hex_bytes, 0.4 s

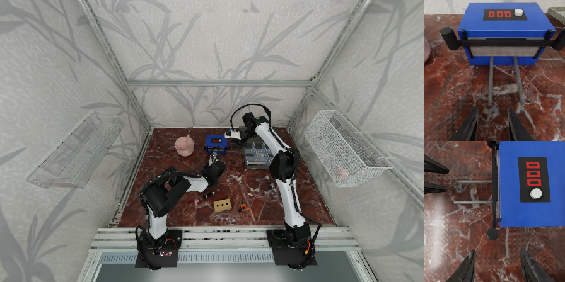R 129 685 531, -57 82 5, 4 -3 100, 47. L 4 748 434, 4 50 86, 100 0 -4, 32. Camera 798, -1 77 63, 100 1 0

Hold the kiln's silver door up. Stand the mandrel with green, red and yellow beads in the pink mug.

81080180C7E97F97FC8187FB7F980E800800800A8F
